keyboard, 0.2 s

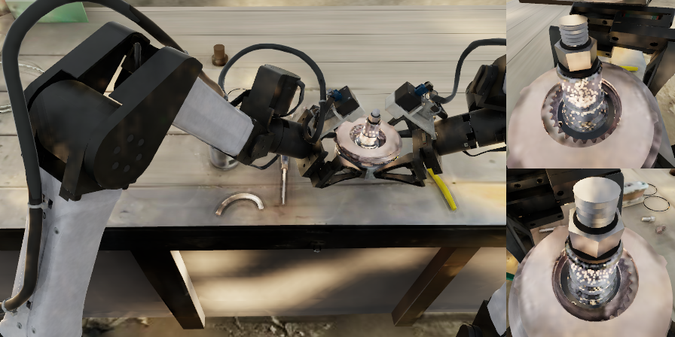R 225 510 447, -81 56 17, 23 4 97, 92. L 163 509 448, 89 43 13, 15 -1 -99, 89. Camera 568, 0 78 63, 100 0 0

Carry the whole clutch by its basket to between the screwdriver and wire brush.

R> d4 f17 s1 x6 L> a2 f26 w2 q1 j1 x5
